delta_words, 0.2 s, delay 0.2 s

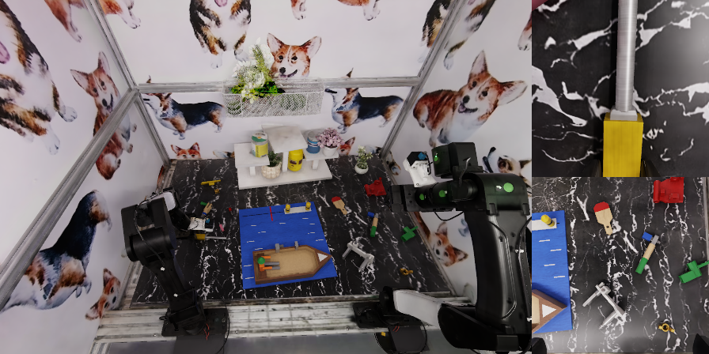R 373 518 370, -2 85 52, 100 0 3, 90. L -299 847 438, 25 97 -1, -1 -1 -100, 28. Camera 863, -1 75 66, 100 2 0

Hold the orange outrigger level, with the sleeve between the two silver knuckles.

R right 0 open 1 L right 8 down 1 near 1 cw 2 tipright 1 close 1
